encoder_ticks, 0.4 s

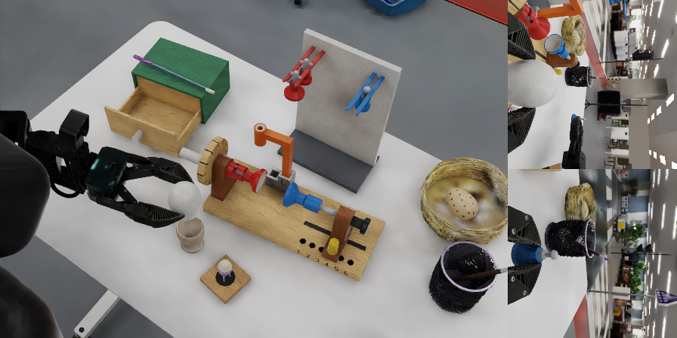R joints 9 -49 50 -97 -30 -37 -63, 388 -327 74, 94 -31 -13, -32 -95 0, 19. L joints -34 63 -80 -96 48 -32 -23, 383 74 142, 34 -93 -14, -94 -34 0, 55. Camera 18 -325 967, 47 34 -81, 59 -81 0
2153,1487,2616,946,1705,1628,1331,19,1662,2770,1143,959,2594,1680,1783,55

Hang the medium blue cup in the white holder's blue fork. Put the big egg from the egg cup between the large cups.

2106,1477,2625,868,1687,1719,1348,0,1662,2770,1143,959,2594,1680,1783,45
